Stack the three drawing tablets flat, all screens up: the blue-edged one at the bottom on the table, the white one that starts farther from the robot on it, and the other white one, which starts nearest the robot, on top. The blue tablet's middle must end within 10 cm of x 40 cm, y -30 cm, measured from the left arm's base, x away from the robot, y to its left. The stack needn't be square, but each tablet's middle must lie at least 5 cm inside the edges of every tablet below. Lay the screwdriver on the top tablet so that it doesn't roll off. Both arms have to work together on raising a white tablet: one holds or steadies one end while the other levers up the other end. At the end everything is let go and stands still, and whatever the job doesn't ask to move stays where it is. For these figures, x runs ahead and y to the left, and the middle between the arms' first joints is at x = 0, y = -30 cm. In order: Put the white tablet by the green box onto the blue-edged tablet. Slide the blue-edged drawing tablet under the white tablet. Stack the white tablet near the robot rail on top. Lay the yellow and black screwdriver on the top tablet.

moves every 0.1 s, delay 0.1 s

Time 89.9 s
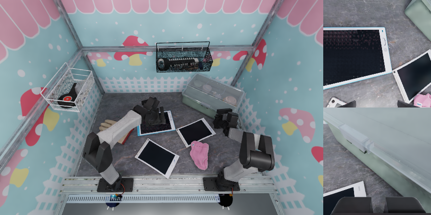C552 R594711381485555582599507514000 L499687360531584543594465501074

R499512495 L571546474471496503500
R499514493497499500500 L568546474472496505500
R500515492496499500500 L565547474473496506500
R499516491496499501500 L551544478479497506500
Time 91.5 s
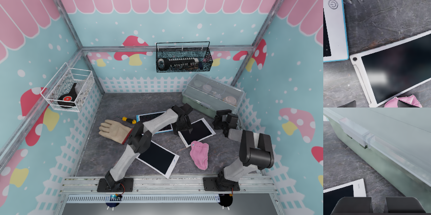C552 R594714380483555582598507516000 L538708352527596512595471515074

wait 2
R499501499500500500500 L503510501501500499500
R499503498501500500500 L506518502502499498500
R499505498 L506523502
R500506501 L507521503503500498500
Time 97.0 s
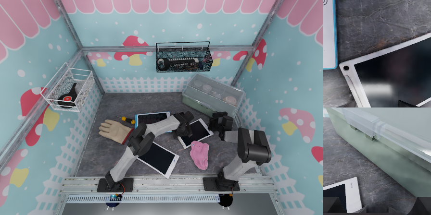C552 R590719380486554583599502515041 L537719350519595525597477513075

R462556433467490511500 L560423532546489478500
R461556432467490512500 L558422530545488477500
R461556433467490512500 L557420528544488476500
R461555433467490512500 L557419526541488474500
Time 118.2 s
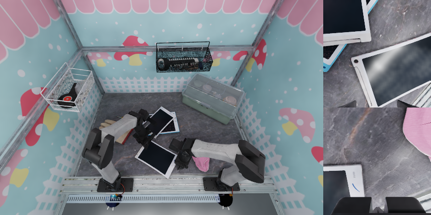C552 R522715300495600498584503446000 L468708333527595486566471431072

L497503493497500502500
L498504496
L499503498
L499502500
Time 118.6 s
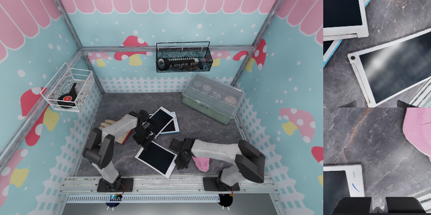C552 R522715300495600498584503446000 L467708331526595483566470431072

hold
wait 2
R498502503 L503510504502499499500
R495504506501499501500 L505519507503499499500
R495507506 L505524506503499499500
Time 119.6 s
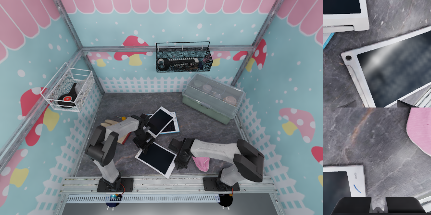C552 R521716300495600498585503447000 L466716328524595480567468432072

R500515502 L506512511505499498500
R503517500 L504511510504498498500
R506519499499500498500 L504510509504498498500
R507517498 L504509509504498498500
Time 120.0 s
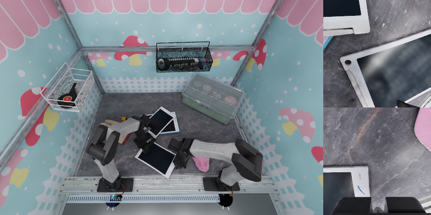C552 R520718301493600499584505447000 L467718329524595480566469432072

R505514499 L504509508504499498500
R504512499 L504509509504499498500
R504511499 L504509508504499498500
R505511499 L504509509504499498500
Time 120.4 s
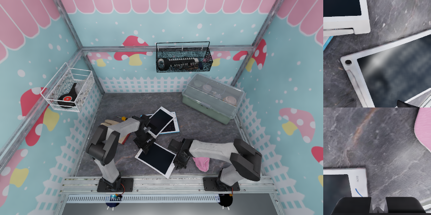C552 R520719301494600499585505447000 L467718329524595480567469432072

R505511499 L504509509504499498500
R505510499 L504509508504499498500
R503506500 L504510508504499498500
R503506500 L504509509504499498500
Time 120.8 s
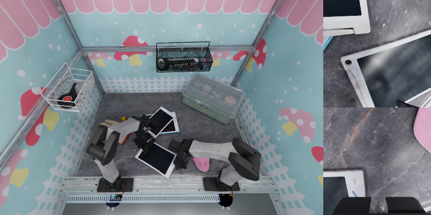C552 R521720300494600498584504447000 L467718329524595480567469432072

R503506500 L504509509504499498500
R503506500 L504509508504499498500
R503506500 L504509509504499498500
R503506500 L504509508504499498500
R503505500 L504509509504499498500
R503505500 L504509509504499498500
R503506500 L504510508504499498500
R503506500 L504509509504499498500
R501507502501500498514 L502506503503499498500
R500509503501500497513 L500504497503499498500
R498509505501500497522 L501504497503499498500
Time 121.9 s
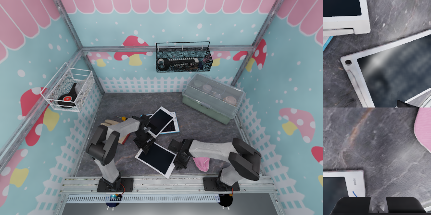C552 R520720301493600498584505446008 L467718329524595480567469432072

R502510502500500495506 L502504498502499497500
R499510504501500495514 L503503497
R498510506502500496510 L505503496499499497500
R491509511504501499510 L511502491497499494500
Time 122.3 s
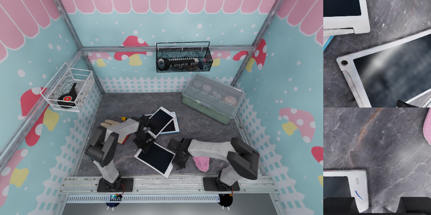C552 R519720302493600498585505447021 L467718329525595483566470432072

R485509516506502502509 L518501486494499490500
R481508519507503503509 L522498482492498488500
R476508523508504504508 L527496478490498486500
R476508523508504504508 L526494479491499486500
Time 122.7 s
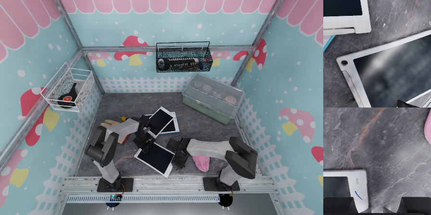C552 R519720302495600497585503448022 L467718329525595483567470432073

R476509522508504503508 L525492480492499486500
R475508523508504505508 L526490482494499485500
R475508523509504506508 L528487483496499484500
R474508523510504507507 L529483485502499479500
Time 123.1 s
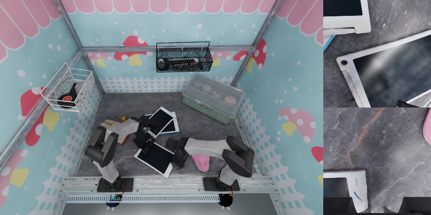C552 R519720301498600495585499448025 L467718329525595483567470432074

R473508524510504508500 L530480487507499475500
R473508524510504508500 L531476488513499471500
R473508524510504508500 L533472492517500467500
R473508524510504508500 L537471498521500464500
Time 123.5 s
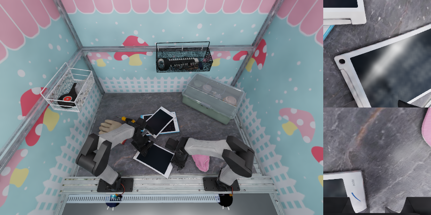C552 R519720301499600495585498448027 L465717325531595494566474429075

R473508524510504508500 L539470501523500463500
R473508524510504508500 L539471501524501463500
R473508524510504508500 L538470500524502463500
R473508524510504508500 L537470496520503464500
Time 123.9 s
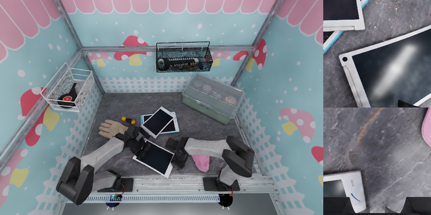C552 R519720301499600495585498448027 L465715325545587519565483426075

R473508524510504508500 L537470492516504466500
R474508523510504507500 L536470490506503468500
R475509523510504507500 L534470487496502469500
R478509521509504506500 L533469488486498469500
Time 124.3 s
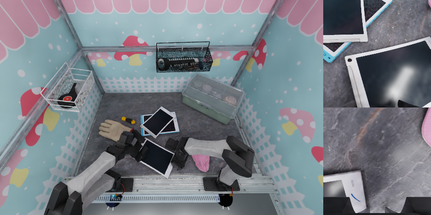C552 R519720301499600495585498448027 L466713326555574538568487427075

R480510520508503505500 L531470488481495469500
R482511519508503504500 L529469490478492469500
R485511517507503503500 L528467493477491469500
R487512515507503501500 L528464496478491469500
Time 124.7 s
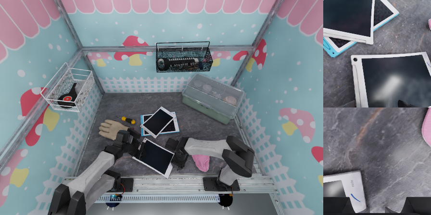C552 R519720301499600495585498448027 L467711326559571538575468442075

R490513514506503500500 L527462498479492469500
R492513512505502499500 L524463496480495471500
R495514511505502499500 L522464493481498472500
R495512509504502499500 L520464489481504474493
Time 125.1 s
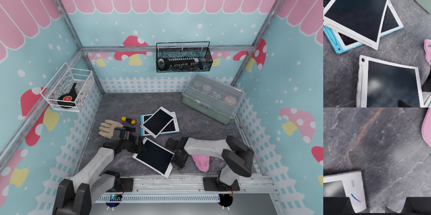C552 R519720301499600494585498448027 L468707329564567537576448462075

R495511508504502499500 L517465485478509475493
R494510507503502500500 L513466485476512476487
R494509506503502500500 L507467490477513479493
R494507506502502500500 L503470497482512481483
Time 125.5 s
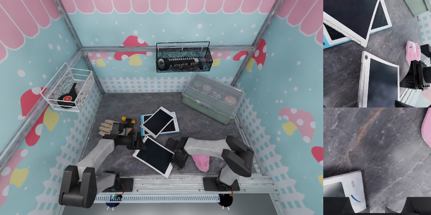C552 R519720301499600494586498448028 L471702327577560519563427473058

R494506505 L501473500487512482495
R495506504 L499480502493512484476
R496507504502501499500 L497484504497511485490
R497507503 L497488506500509486472
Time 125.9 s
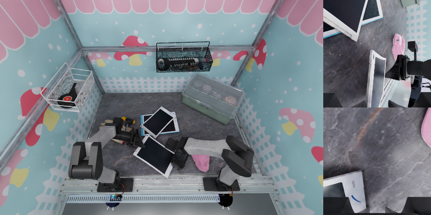C552 R520720301499600494586497448028 L471699327586551499550415482031

R498507503 L497490508502507487490
R497504502501501499500 L498491509503503489476
R497502502 L498491509503501491493
R503495498500501498500 L498489508503499494495
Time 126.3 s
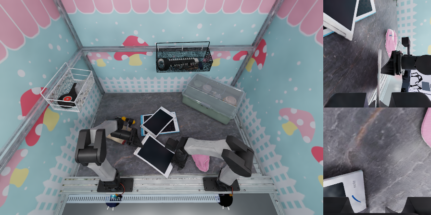C552 R520720301500600494586497448029 L471699327591541491539410482005

R508489496500501497500 L498490508502499497500
R512477493500501497500 L498482507
R517465490500501497500 L498474506500498499496
R512457493501501500500 L497468508502498499497
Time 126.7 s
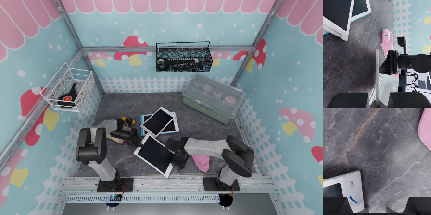C552 R521719301501600493585496448030 L471697327592538490535408482003

R504455498503502503500 L497464510505498499497
R499466501503502503500 L497470509506498499497
R498476501502501502500 L497476507506498499497
R500483500 L498482504504498499497
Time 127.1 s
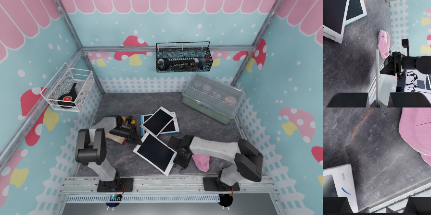C552 R523711299500600494585497448030 L471692328592538490535408482003

R499485500 L498484505504498499497
R498485501 L498485506505498499497
R497485501502501502500 L498485506505498499497
R497487502502501502500 L498487506505498499497
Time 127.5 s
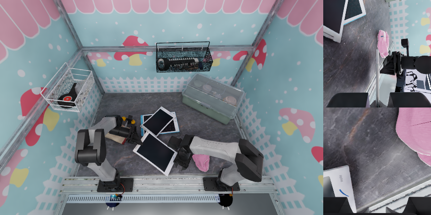C552 R523710299501600493585496448030 L471691328592538491535408482003

R499491501 L499491504503499499497
R501495501 L500496501
hold
hold
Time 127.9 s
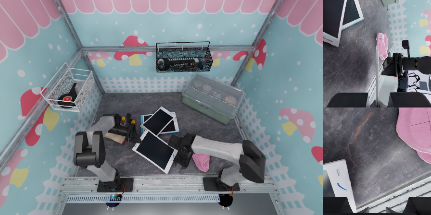C552 R523707300499600495585498447030 L470688330592538493536409479003

hold
hold
hold
R511489511504493504513
R524478522507487508513
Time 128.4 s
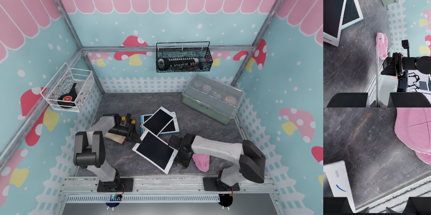C552 R523707300500600495585498447034 L470688329592538493535409479003

R539468538512482511515 L500499499498499500497
R551467548516479511507 L500499497496499501497
R557471550520477507512 L500482496493499505497
R557473550522476503506 L499465496490499509497
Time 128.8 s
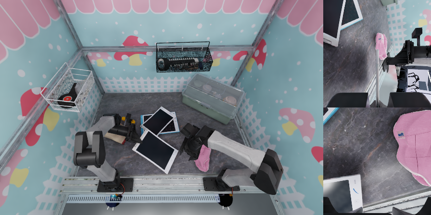C552 R534695314485598510587518454054 L470688329593537493535409480003

R555472551525476499511 L500449507491496520497
R553469555527477497506 L501444516492494529497
R552466559530478494511 L505455524494488534497
R551465563532480491506 L506470529495481536497
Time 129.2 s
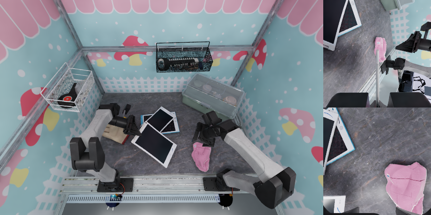C552 R553685331483593532591527470067 L471671336587550496548415481003

R549463566533481486505 L504487532497472533497
R549462568533483482500 L503493537501466530497
R548462567531486478500 L503496543508462523497
R550464566528490476500 L504494550515459517497
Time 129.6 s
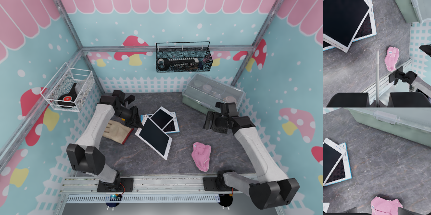C552 R570674348489581557597522487074 L474664341568572508573432496003

R542475555520493478500 L505494553520458509497
R535485545513496481500 L505496553522457503497
R521496530507497487500 L506500552522457496497
R512500520504497491500 L506500553523458491497
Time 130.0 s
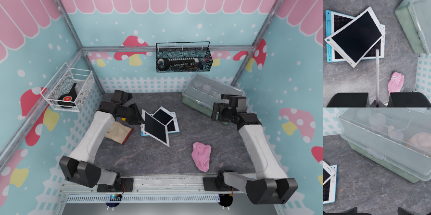C552 R582665361500569572600506494074 L476663349553576537578439514003

R507502514502498495500 L507497554525459485497
R505503512501498496500 L507492554528460481497
R504504512501499497500 L507490552530462476497
R504504511 L507487550531464473497
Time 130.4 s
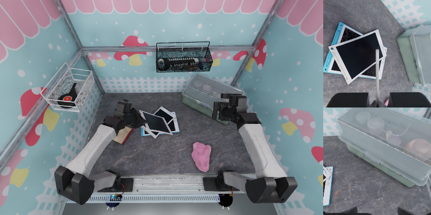C552 R584664363502568574600502496074 L478671355542567562565431530003

R503503510 L506489546530467470497
R502502506 L505489543530470469497
R501501503 L504495536528475472497
L503499531526479474497
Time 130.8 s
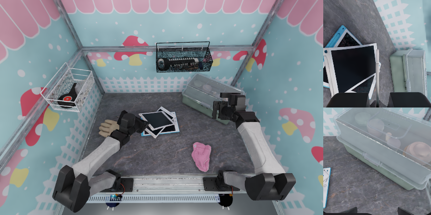C552 R585665365503567574600500497074 L481682361535550579543416534003

L501513525518484482497
L499527517510487489497
L498511514509490493497
L498499511509492495496
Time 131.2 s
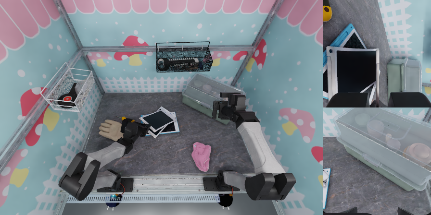C552 R585665365503567575600499497074 L482694365532541586529410532003

L496497507506493497497
L495496506506493497497
L495496507505493498497
L495496507505493498497
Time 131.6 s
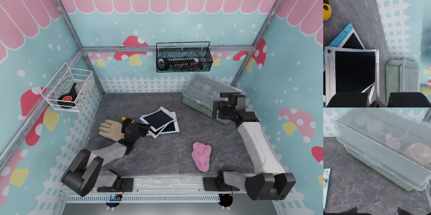C552 R585665365503567575600499497074 L482695365532538587527409531003

L496495507505494498497
L496494506505495498497
L497493505504497499497
L499492504504498499497
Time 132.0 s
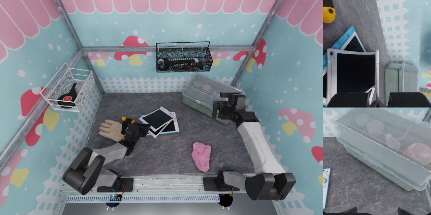C552 R585665365503567575600499497074 L481695366528537589525408530003

L502492503503500499497
L502493502503501498497
L503495501
L502497500
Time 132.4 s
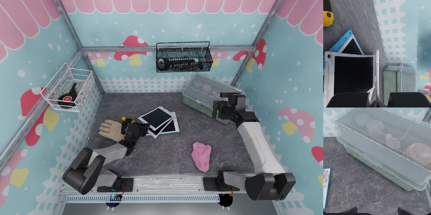C552 R585665365503567575600499497074 L481694367526534590524407528003

L502499499
L501501499
hold
hold
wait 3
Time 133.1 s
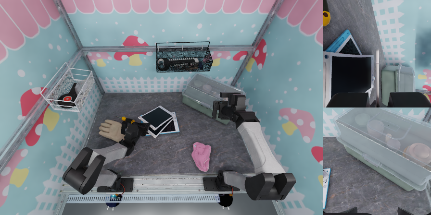C552 R585665365503567575600499497074 L481693368527533590524407527003

hold
hold
hold
hold
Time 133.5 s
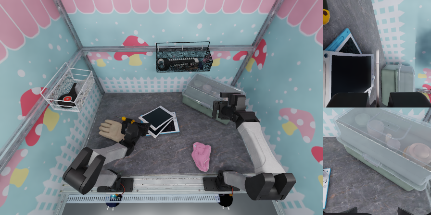C552 R585665365503567575600499497074 L481693367528533590524407527003

hold
L501504501501500500497
L501508502503500499497
L500514501501499500497
L499515500500499500497
L500507501500499501517
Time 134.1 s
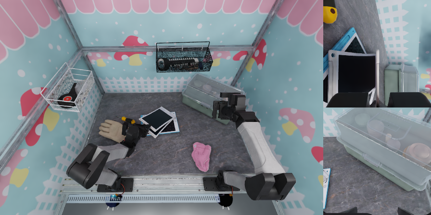C552 R585665365503567575600499497074 L481698367528534590524407528003

L498507500498499502517
L497513498494499505532
L496520496491499508514
L494531494486499512518
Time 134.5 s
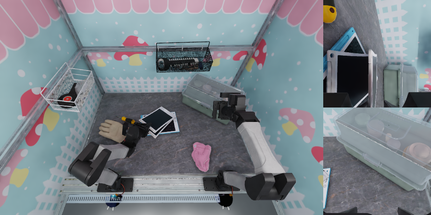C552 R585665365503567574600499497074 L481698368528533590523407527033

L493540493482499516506
L493544493479499518505
L493545492478500520500
L493540493478500521500
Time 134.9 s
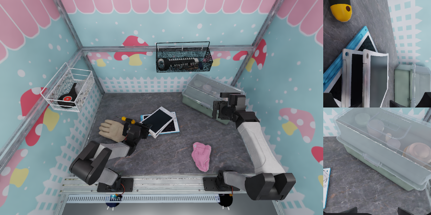C552 R585665365503567574600499497074 L481705366525545585530412538046

L493536494479500521500
L489525489485500517500
L484516483491500512500
L477514475493500510500
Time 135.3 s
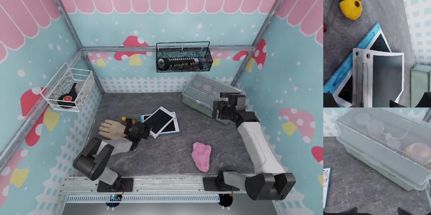C552 R585665365503567574600499497074 L481712366521559578539422548045

L473511471494499509500
L472510469492499509500
L472511471490499510500
L466509479482495516510
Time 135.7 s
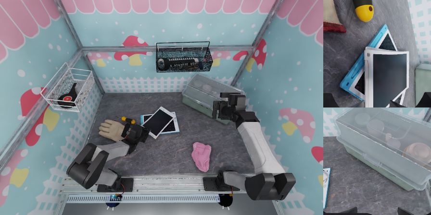C552 R585665365503567574600499497074 L477711360520560578541423549045

L460509484475491521510
L454502496469487527514
L449491507468485530506
L444493509465484532512
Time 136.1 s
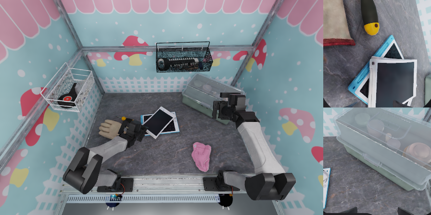C552 R585665365503567574600499497074 L471707363507572570544435562060

L439500503461483534507
L439503496459485535508
L441500494459487534500
L446495494463489530500
